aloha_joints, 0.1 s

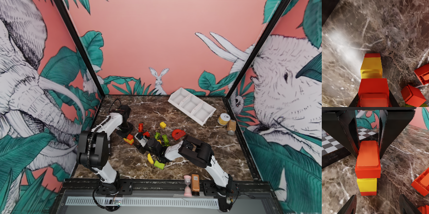R joints 64 131 65 49 6 1, 267 208 58, 51 81 -30, 85 -53 1, 57. L joints -6 96 67 -60 -1 -66, 292 274 86, 2 1 -100, 87 -50 1, 31. Camera -113 53 894, 63 0 -77, 1 -100 1
[-0.110, 1.667, 1.164, -1.047, -0.016, -1.155, 0.34, 1.117, 2.283, 1.131, 0.850, 0.102, 0.013, 0.62]

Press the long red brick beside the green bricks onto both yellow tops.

[-0.102, 1.659, 1.163, -1.044, -0.009, -1.148, 0.00, 1.135, 2.312, 1.147, 0.901, 0.100, 0.012, 0.61]
